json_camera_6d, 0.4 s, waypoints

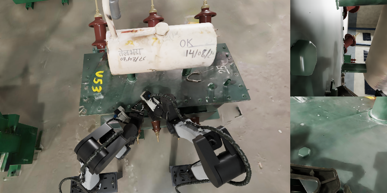R -4 41 832, -70 -25 67, 60 -72 36, 16. L -19 48 831, 30 -81 51, 3 -52 -85, 76. Camera 803, -1 -38 -92
{"right": {"position": [-0.004, 0.041, 0.832], "rotation": [-0.392, -0.651, -0.650, 0.596, -0.718, 0.360], "gripper": 0.016}, "left": {"position": [-0.019, 0.048, 0.831], "rotation": [-0.953, -0.272, 0.133, 0.031, -0.523, -0.852], "gripper": 0.076}}

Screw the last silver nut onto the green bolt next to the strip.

{"right": {"position": [-0.008, 0.035, 0.826], "rotation": [-0.374, -0.634, -0.677, 0.591, -0.725, 0.353], "gripper": 0.030}, "left": {"position": [-0.018, 0.042, 0.821], "rotation": [-0.952, -0.266, 0.150, 0.003, -0.500, -0.866], "gripper": 0.076}}
